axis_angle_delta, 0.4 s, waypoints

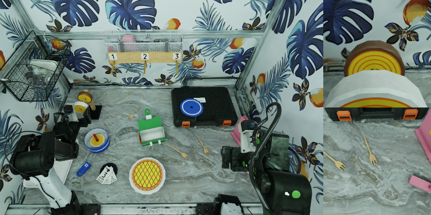R 135 -311 329, 65 0 -76, 0 -100 0, 94. L 454 358 160, 100 -2 0, -2 -100 0, 77. Camera -127 -58 898, 63 0 -78, -1 -100 0

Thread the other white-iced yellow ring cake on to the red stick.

right position: 0.0 0.0 0.0; rotation: 0.52 0.11 -0.85 0.1
left position: -4.3 -0.2 0.3; rotation: 0.01 -0.02 -1.00 1.2; gripper: 7.3
